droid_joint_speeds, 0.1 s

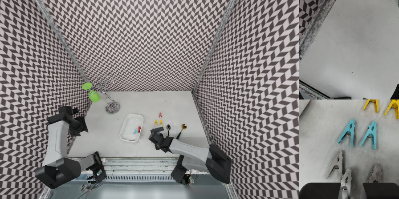R joints 9 65 30 -31 18 38, 136 -140 24, 48 17 -86, 29 -96 -2, 2. L joints 80 67 68 -74 -2 -5, 173 388 176, 26 15 -95, 51 -86 0, 48. Camera -113 -88 881, 64 2 -77, 0 -100 -2

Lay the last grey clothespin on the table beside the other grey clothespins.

[0.03, 0.05, 0.03, -0.02, 0.04, 0.02, 1.00, 0.00, 0.00, 0.00, 0.00, 0.00, 0.00, 0.35]
